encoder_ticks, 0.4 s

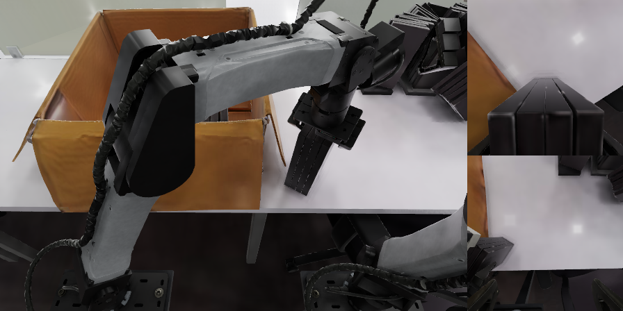R joints -28 82 102 -86 -12 -26, 272 -339 312, 46 -2 -89, -1 -100 2, 93. L joints -59 121 114 -64 -8 -23, 272 -172 153, 29 -19 -94, -56 -83 0, 82. Camera -91 9 555, 61 0 -79, 0 -100 0
1724,2976,3214,1074,1915,1753,93,1379,3425,3348,1314,1952,1781,82

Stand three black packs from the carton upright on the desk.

1724,2976,3214,1074,1915,1753,93,1378,3436,3424,1246,1951,1776,83
